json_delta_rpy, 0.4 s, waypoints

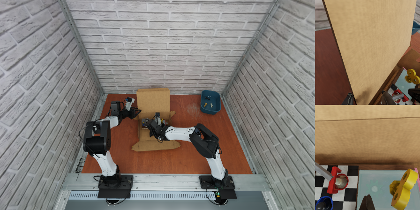R 371 64 58, 76 8 -64, 7 -100 -5, 0. L 450 201 135, 58 -72 -37, -65 -69 32, 32. Camera -124 64 901, 63 -1 -78, 0 -100 1

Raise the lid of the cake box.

{"right": {"position": {"x": -10.0, "y": -10.0, "z": -26.3}, "rotation": {"roll": -3.2, "pitch": 4.2, "yaw": 0.8}}, "left": {"position": {"x": -0.5, "y": 17.6, "z": 6.4}, "rotation": {"roll": 0.1, "pitch": -0.2, "yaw": -0.1}}}
